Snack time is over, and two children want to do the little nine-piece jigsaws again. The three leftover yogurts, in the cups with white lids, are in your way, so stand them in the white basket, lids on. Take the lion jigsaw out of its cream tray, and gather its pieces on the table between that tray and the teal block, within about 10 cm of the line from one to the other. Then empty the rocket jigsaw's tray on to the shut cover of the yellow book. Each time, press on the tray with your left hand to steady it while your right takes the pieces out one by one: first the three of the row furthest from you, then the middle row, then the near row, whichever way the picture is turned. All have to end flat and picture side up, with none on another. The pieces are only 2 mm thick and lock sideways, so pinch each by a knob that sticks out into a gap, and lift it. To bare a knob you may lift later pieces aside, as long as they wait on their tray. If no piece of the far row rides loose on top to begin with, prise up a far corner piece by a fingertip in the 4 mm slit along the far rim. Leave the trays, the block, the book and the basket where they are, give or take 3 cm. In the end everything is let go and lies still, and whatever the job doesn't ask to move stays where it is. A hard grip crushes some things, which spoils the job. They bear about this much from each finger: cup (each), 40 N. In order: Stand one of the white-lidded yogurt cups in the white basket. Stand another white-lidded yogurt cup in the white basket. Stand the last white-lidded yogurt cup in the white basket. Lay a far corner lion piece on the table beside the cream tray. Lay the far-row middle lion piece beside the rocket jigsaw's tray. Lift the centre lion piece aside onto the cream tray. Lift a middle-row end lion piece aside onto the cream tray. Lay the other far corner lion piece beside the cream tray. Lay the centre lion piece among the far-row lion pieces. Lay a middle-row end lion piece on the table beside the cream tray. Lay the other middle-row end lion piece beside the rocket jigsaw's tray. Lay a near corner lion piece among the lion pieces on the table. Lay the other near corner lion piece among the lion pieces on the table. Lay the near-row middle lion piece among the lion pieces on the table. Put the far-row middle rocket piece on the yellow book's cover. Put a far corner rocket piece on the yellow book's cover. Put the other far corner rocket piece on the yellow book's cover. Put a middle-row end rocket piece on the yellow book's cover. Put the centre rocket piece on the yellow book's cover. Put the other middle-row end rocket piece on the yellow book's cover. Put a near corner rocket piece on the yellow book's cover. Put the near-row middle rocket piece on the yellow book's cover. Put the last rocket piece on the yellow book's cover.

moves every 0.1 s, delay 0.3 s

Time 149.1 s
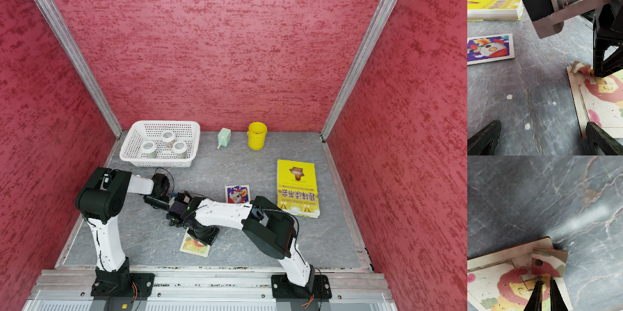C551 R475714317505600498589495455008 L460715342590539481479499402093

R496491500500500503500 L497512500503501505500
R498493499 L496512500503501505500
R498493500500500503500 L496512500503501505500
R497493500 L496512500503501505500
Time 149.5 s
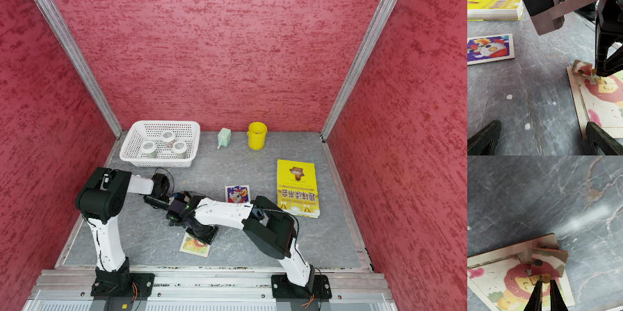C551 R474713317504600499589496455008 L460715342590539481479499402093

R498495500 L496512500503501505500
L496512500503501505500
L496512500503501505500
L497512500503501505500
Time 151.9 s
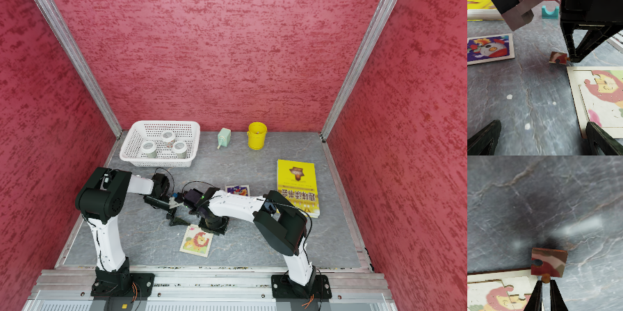C551 R485713326503600498597497475008 L460715342590539481479499402093

R502505506501496501500 L496512500503501505500
R500502505 L496512500503501505500
R500501504 L497512500503501505500
R500501503 L497512499503501505500
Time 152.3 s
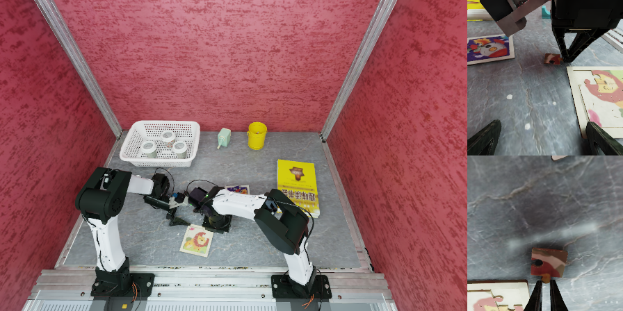C551 R486715327502600498598497481008 L460715342590539481479499402093

R501501503500499500514 L496512500503501505500
R501501502500500500511 L496512500503501505500
R501501502500500500507 L496512500503501505500
L496512500503501505500
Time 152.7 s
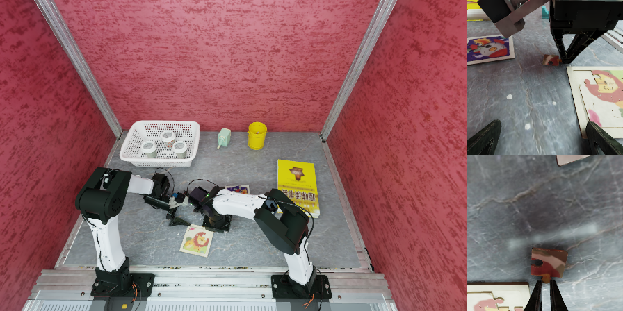C551 R486715327502600498598498483011 L460715342590539481479499402093

L496512500503501505500
L496512500503501505500
R500497500 L497512500503501505500
R500495500 L496512500503501505500
R500489500 L496512500503501505500
R500483500 L496512500503501505500
R500483500 L497512500503501505500
R498484501 L496512500503501505500
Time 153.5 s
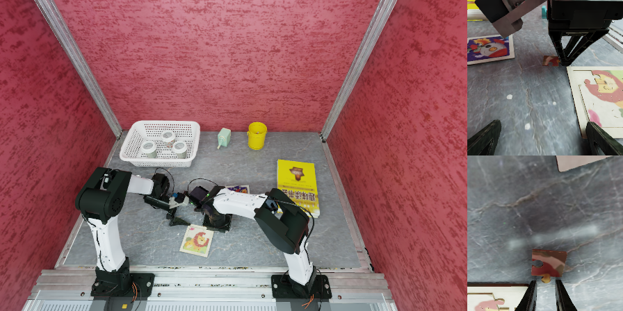C551 R486715328502600498598498483019 L460715342590539481479499402093

R498488501 L496512500503501505500
R498490501 L496512500503501505500
R498490501 L496512500503501505500
R497491501 L496512500503501505500
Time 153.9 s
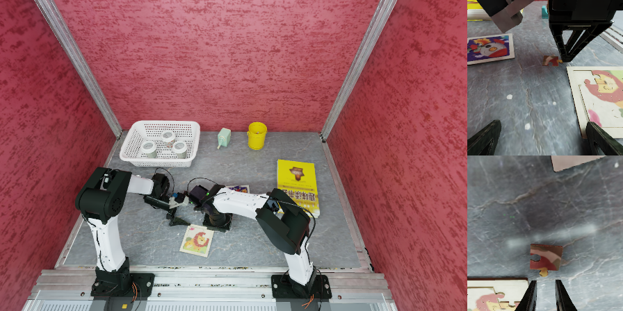C551 R486713327502600498598497483019 L460715342590539481479499402093

R497492501 L496512500503501505500
R498494501 L497512500503501505500
R500497500 L497512500503501505500
L496512500503501505500
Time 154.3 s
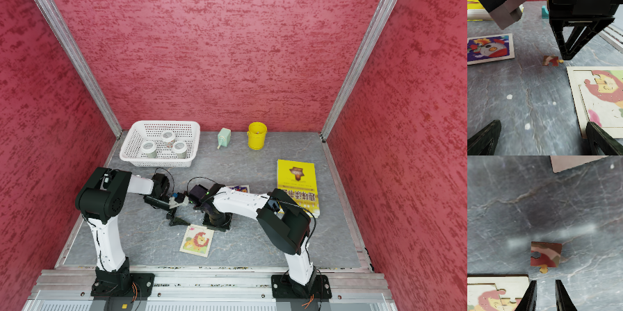C551 R486712328502600498598498483019 L460715342590539481479499402093

L496512500503501505500
L496512500503501505500
L496512500503501505500
R496500496500492500500 L496512500503501505500
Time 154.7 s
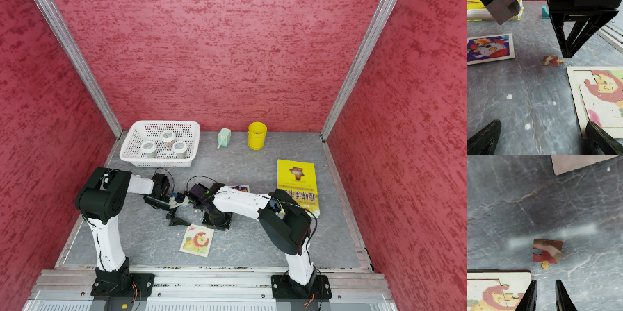C551 R486711328502600498598498483019 L460715342590539481479499402093

R492500491500484500500 L496512500503501505500
R488500487500477500500 L496512500503501505500
R486500484500473500500 L496512500503501505500
R486501483500471500500 L496512500503501505500
R487502484500471500500 L497512500503501505500
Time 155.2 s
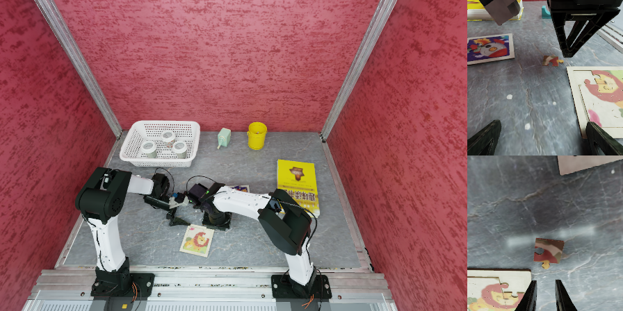C551 R485711327502600498600498491019 L460715342590539481479499402093

R488503484500471499500 L497512500503501505500
R487504484500470499500 L496512500503501505500
R487504484500470499500 L496512500503501505500
R488506484500470499500 L496512500503501505500
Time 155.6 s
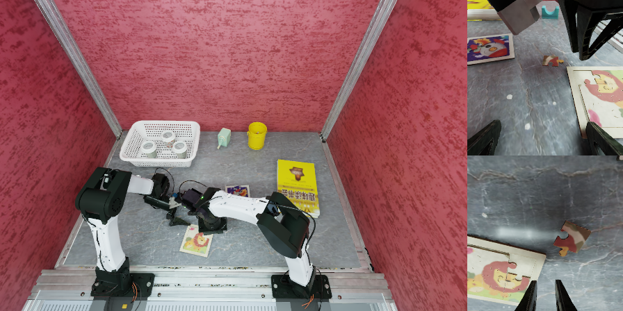C551 R481710322501600499598500518019 L460715342590539481479499402093

R489507485500470498500 L496512500503501505500
R489508485500470498500 L496512500503501505500
R489509488500470498500 L496512500503501505500
R490511491500470498500 L497512500503501505500
